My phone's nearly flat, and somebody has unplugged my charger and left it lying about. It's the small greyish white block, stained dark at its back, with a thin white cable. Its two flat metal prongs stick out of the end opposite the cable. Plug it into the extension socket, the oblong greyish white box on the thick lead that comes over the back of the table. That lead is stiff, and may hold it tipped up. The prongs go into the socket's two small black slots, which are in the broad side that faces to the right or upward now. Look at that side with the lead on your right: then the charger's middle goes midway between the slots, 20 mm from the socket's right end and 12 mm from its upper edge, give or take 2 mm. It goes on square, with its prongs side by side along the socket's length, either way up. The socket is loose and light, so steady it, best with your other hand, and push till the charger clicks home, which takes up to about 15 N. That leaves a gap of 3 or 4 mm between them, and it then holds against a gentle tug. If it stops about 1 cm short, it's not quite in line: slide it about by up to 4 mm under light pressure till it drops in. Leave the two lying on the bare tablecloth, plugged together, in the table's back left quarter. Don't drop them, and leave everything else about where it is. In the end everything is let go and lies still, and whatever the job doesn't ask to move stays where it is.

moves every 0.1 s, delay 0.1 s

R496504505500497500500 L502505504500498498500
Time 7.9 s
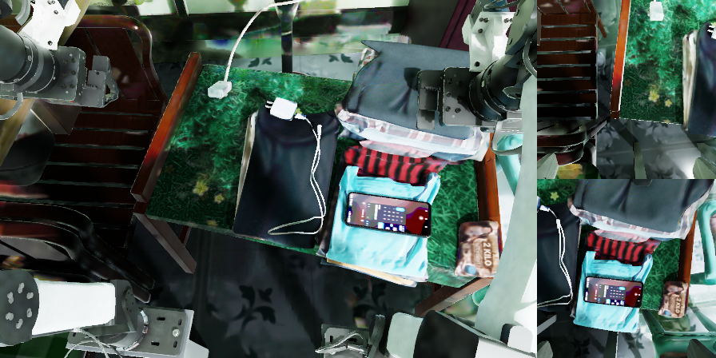C561 R558605330505590543600499491095 L427603345504588547599502487095

R492507509501495500500 L503511509500497496500
R482516521502488501500 L508524520500493490495
R474523532504482501500 L512534529500489484495
R465529546506476501493 L517545542501484478492
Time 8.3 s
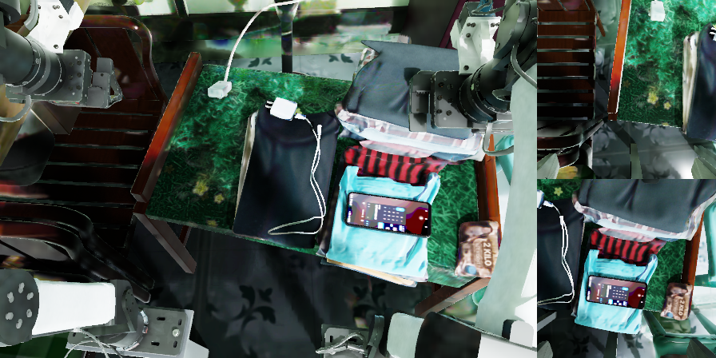C561 R553609333501591542600500499095 L427610348506589546600497492091

R460533555507471501493 L521550551502481474495
R456534561509469502493 L523552557504479472492
R455534563511467502500 L524549561506478471494
R454533563512467503494 L524547563507478470492
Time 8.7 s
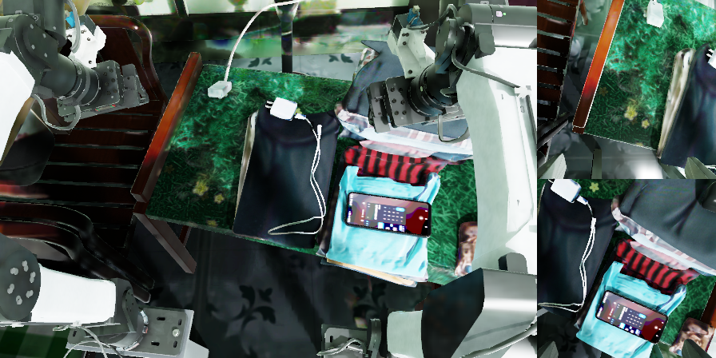C561 R542621346489591541597502523087 L431627359516588544597477509082

R453532563512466503495 L525545564507477469495
R452532562512466503494 L525545564507477469492
R451532561512465503500 L525545563507477469494
R450528562513465504494 L525544563507478469492
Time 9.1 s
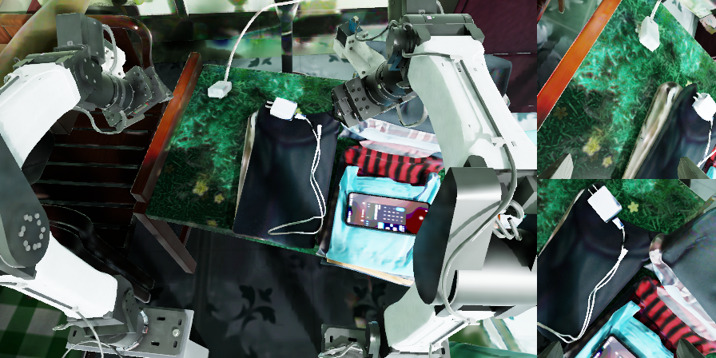C561 R527638364472589536583503556079 L438649378529581551581450532071

R449523563514465505500 L524543563507478469495
R449523561513465505494 L524541562507479470493
R449526557512465505500 L523540560507479472495
R454529547510468504500 L522535555507483476495
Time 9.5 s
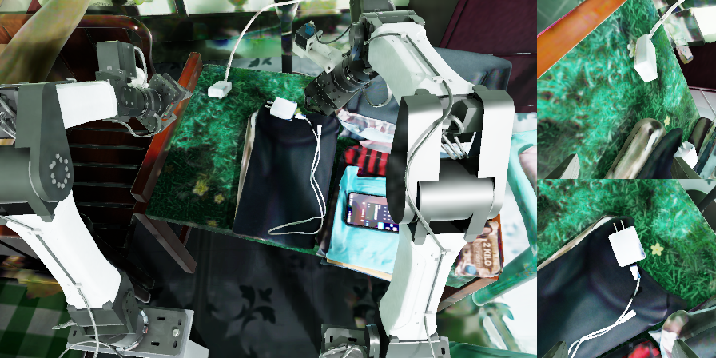C561 R513650383458585532561500580072 L444669394537572559557432547063

R460532537508472504500 L520529551507486480500
R470529523506479504500 L517516546508491486500
R478526514504485504500 L514507542508494490500
R485519506503491503500 L511501531507497494500
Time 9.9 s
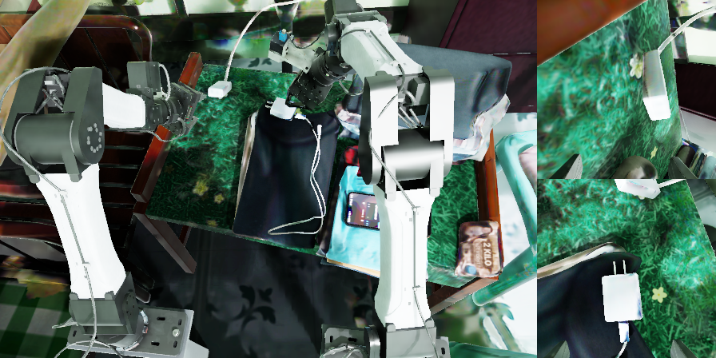C561 R505662392450583526543498590072 L449681405540565565541424551061

R488512506504494503500 L508501522505498496500
R489505505504495503500 L505502513503499498500
R490504502502496503500 L503502508
R491506499500496503500 L502501506
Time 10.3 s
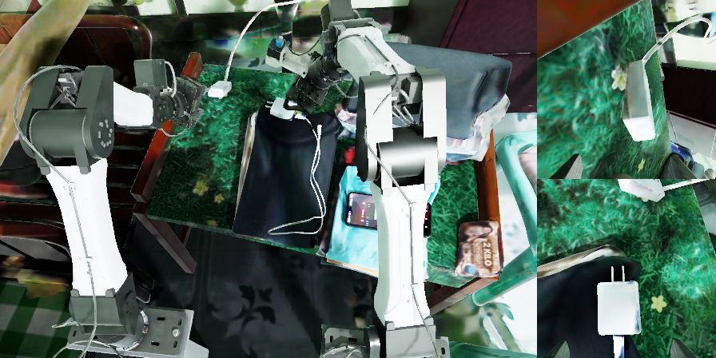C561 R504663394450582527540494591072 L450681410540561568538421549061

R492506498499497503500 L502501505
R492506498499497503500 L502501505
R492506498499497503500 L502501505
R493506498499497502500 L502501504
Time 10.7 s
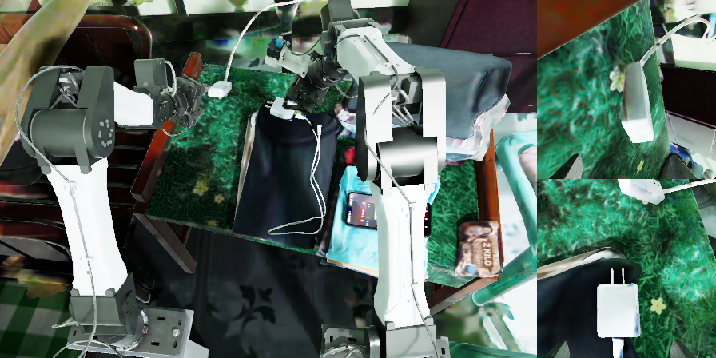C561 R503664394448581527539495592072 L450681411540561568538421548061

R495504499 L501502502
R497501500 L501501500
R499498501
R500497501
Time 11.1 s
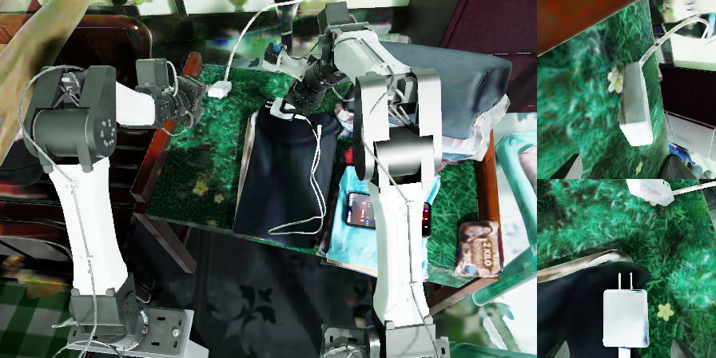C561 R502665393447581525537496593072 L451682411541561568537421548061

R501497501
R501497501
R501497501
R501497501
R501497501
R501498501
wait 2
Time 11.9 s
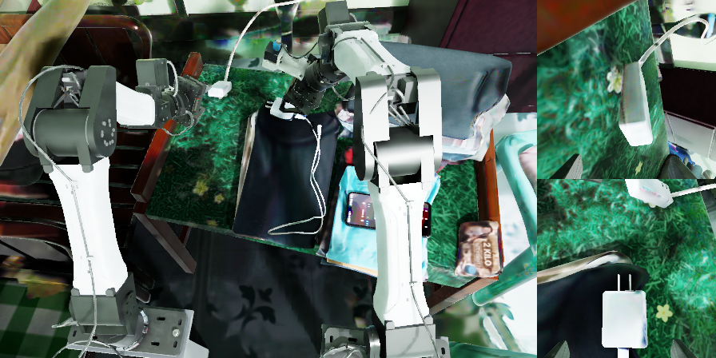C561 R501665394447581525537496593072 L451682411541560569537421548061

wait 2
R500504500 L502502504
R500509501 L504504507
R498517503501500501500 L509507515499500499500
R497526504 L512510520
R497534504 L513513522
R496538502500500502500 L513515520497500499500
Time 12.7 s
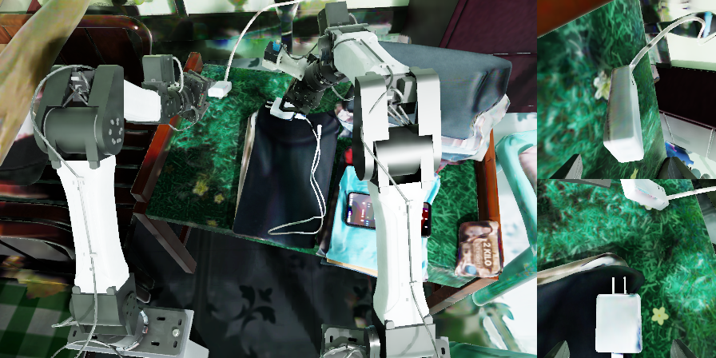C561 R501668395446580527537494593072 L455683417542559569537419546061

R496533501 L509515515496500499500
R496526501 L506515511496500500500
R496519502 L502512506496499500500
R496516501 L501511504497499500500
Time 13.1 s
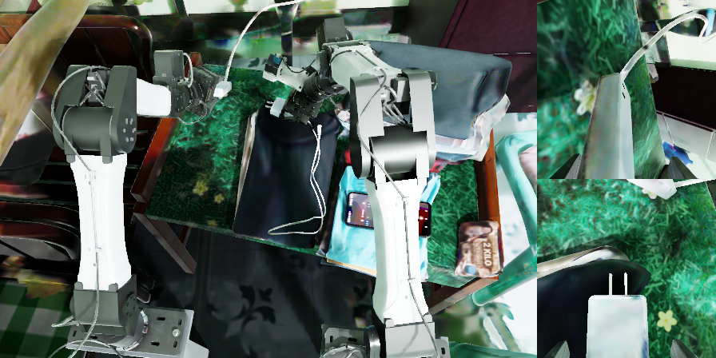C561 R501675396446579528537493593072 L458686422543559569537419546061

R497515498499500501460 L500509501497499500460
R497514496498500501460 L500507500497499500460
R497513495497500501467 L499506500498499500460
R498513495497500500478 L500503501499500500477
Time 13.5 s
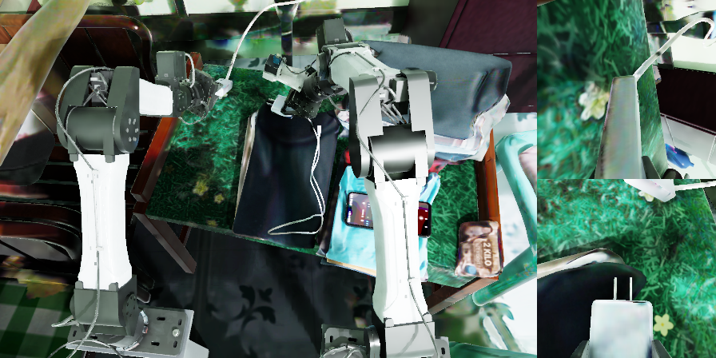C561 R501675397445579528537492593043 L458687423542560568537420548022

R498513495497500500478 L500503501499500500480
R498512495497500500478 L500503501499500500481
R498511495 L500503500499500500481
R499509495 L500501499501501502490
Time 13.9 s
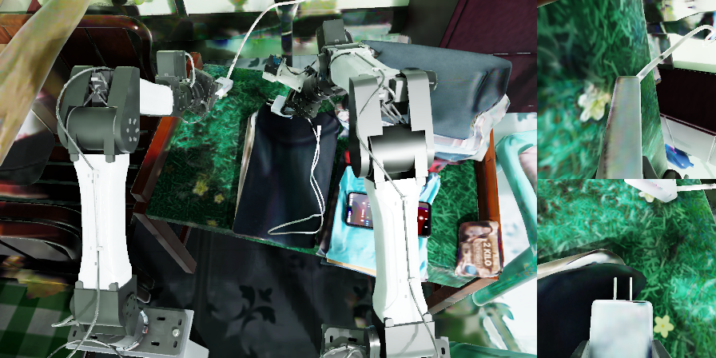C561 R500675397445578528537492593043 L458687423542560568536420548020

R499507495 L500499498502502504490
R498503496 L499494496506505509490
R498499496 L499489494510507513490
R497494497 L499484491515509518490
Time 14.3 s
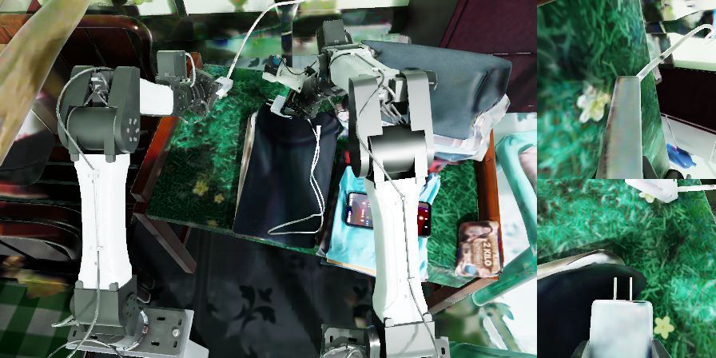C561 R500676397445578528537492593043 L458687423542560568540420546020

R496489498 L498477489518511522490
R493487499 L498473487520512525490
R491485501 L498469489523512526490
R489485505499502499490 L498467491525513527490
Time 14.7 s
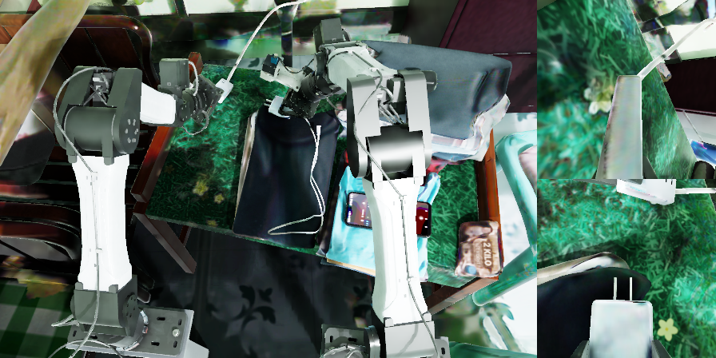C561 R498675396444579526536495593043 L458688417537560571561427530020

R488484509500503499490 L499464493528513527490
R487485512500504499490 L499462494530514527490
R486485514501505499490 L500459494531514526490
R486485515501505498490 L501456496532514526490
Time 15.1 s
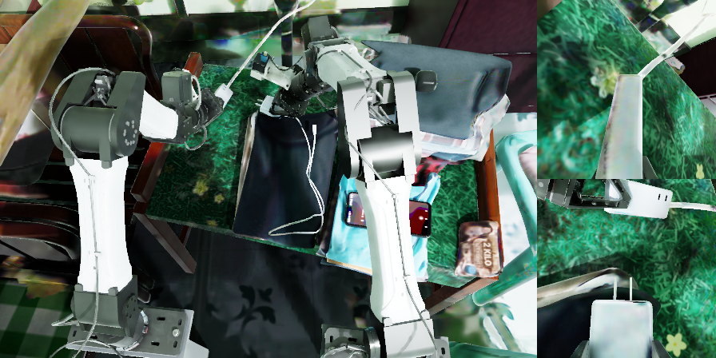C561 R493675397444579524536497593043 L458689411533558575578439513020

R487486515501506498490 L502453497534514526490
R488486515501505498490 L503450498535515526490
R490486514501505498490 L503448499536515525490
R493486513501505498490 L503446499536515525490
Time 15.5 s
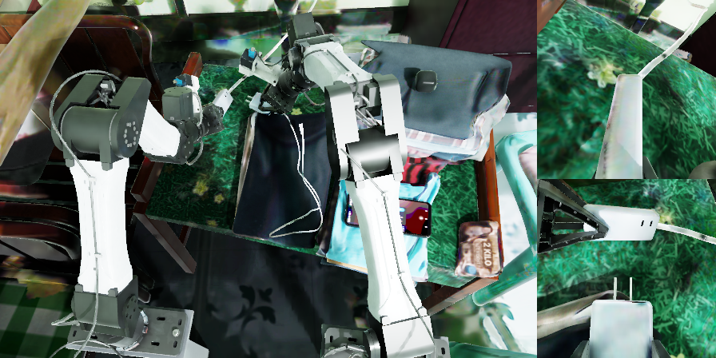C561 R487675400445580525538498592043 L458689405531552580591459491020

R495487511501505498490 L504446498535514524490
R498487510502504498490 L507446497533513521490
R499487509502503498490 L509447496530512518490
R499486509502503499490 L511448497526510513490
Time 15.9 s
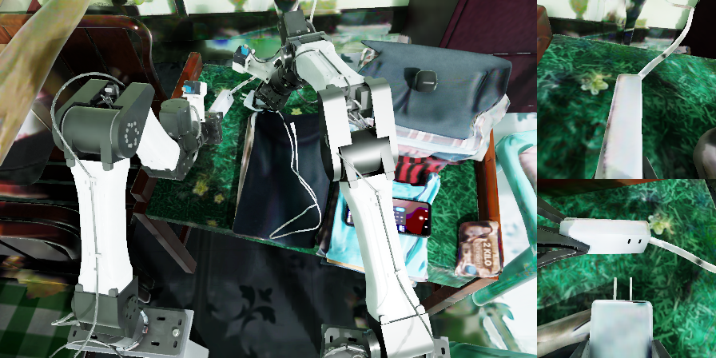C561 R484675402446580525540499592043 L459687401532542585595486471020

R499486509503503499490 L511450498522508509490
R500486508503502499490 L510452501518506504490
R501486508503502498490 L509455502515505502490
R502486508503502499490 L506459503513503500490
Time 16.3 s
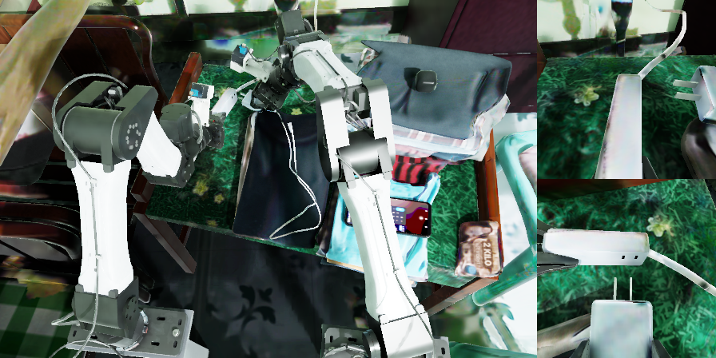C561 R483675402446580525540499592043 L461683399534537586594495465020

R502486508503502499490 L505463502512503500490
R503486507503502499490 L504465502511503500490
R503486507503502499490 L504466503511502499490
R503487507503502499490 L504466503511502499490
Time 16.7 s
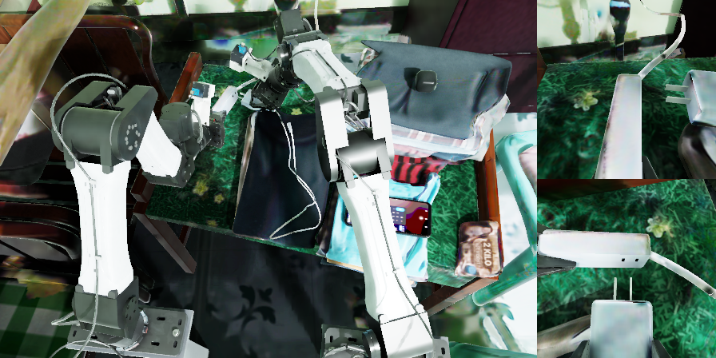C561 R483675402446581525541499591043 L461682399534537586593497464020

R502488506503501499490 L504466503511502499490
R501490504 L503468504510502499490
R501494502 L503476504507502499490
R501496501 L502488501504502499490
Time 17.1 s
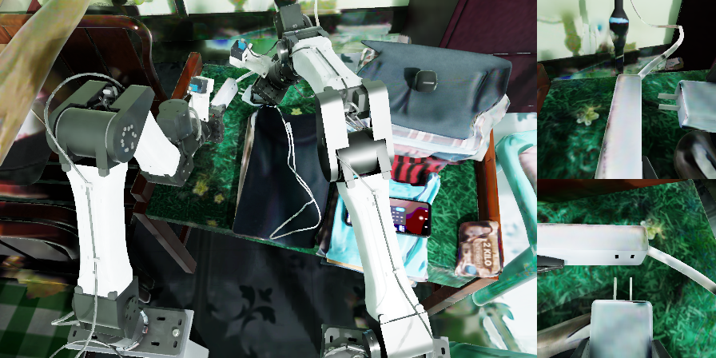C561 R483673404447581527542497591043 L462674400536529589593499463020

R500496501
R500496501 L500505498
R500496501 L499505499
R500496501 L499505499
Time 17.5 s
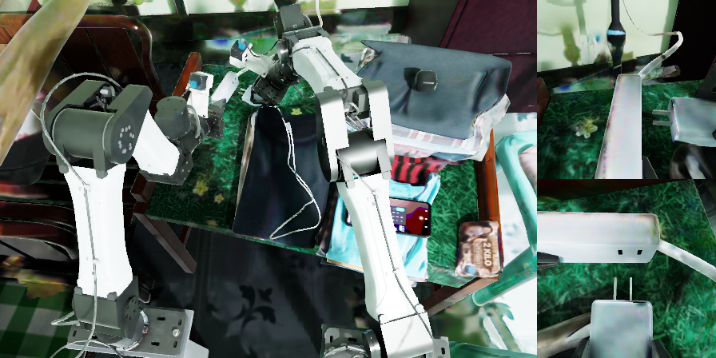C561 R483673404447581527542497591043 L463672400537527589592499462020

R500496501 L499505499
R500496501 L500505499
R500496501 L500505499
R500496501 L500505500
R500496501 L499505500
R500496501 L499504500
R500496501 L500504499
R500497500 L500504499
R500498500 L500504500
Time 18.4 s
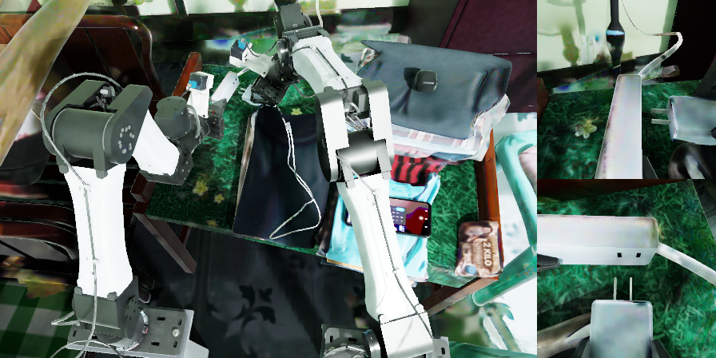C561 R483672404447581527542497591043 L463672400537527589592499461020

R500498500 L499504500
R500498500 L500504500
L500504500
L500504500
L500503500
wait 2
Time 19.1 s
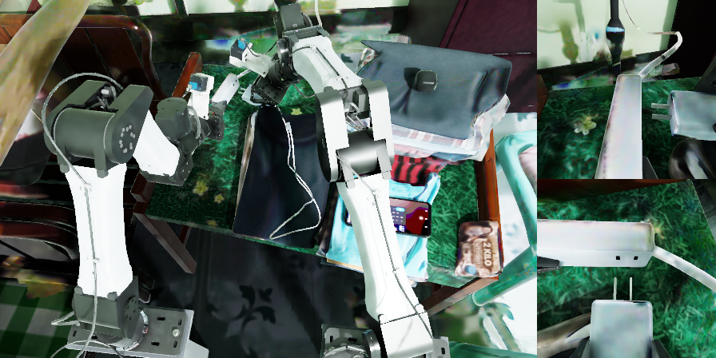C561 R483672404447581527542497591043 L463674400537528588592499461020

hold
hold
hold
hold
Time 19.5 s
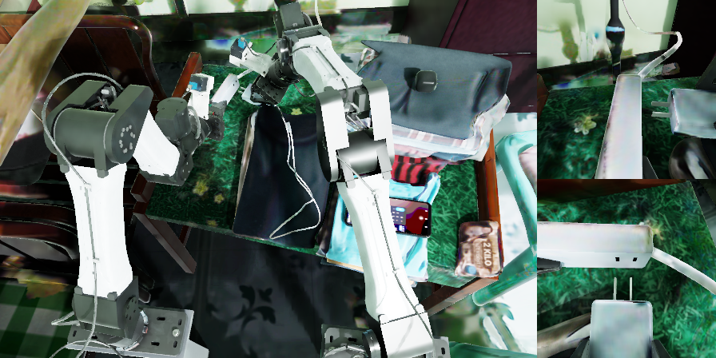C561 R483672404447580528542496591043 L463674400537528588592499461020

hold
hold
L500501500
L501503500501499500490
L502505499
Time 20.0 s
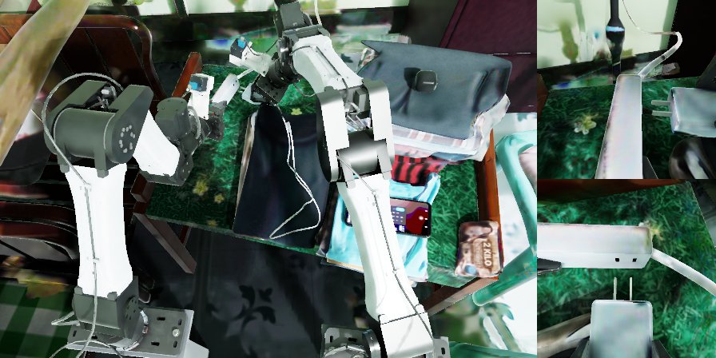C561 R483672404447580528542496591043 L463674400537528588592499461020

L501504499503499500490
L502502499504499500490
L503500500505499500490
L502499499505499500490
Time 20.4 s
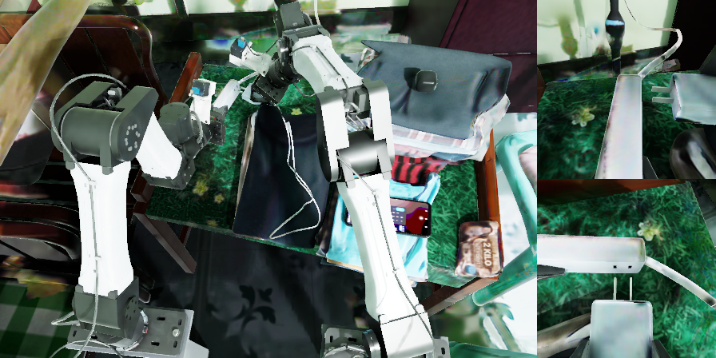C561 R483672404447580528542496591043 L463678399537529588592499462020

L503499499505499500490
L502499499505499500490
L502500499505499500490
L501498499505499500490
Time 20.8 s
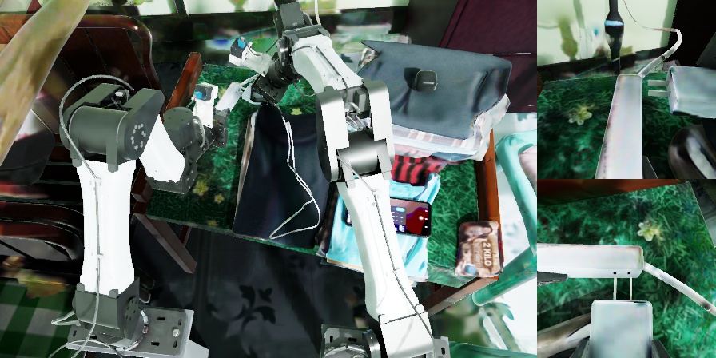C561 R483672404447580528542496591043 L464680399537528589592500462020

L500496500504499500490
L500493501504499500490
L500493501504499500490
L500494501503499500490
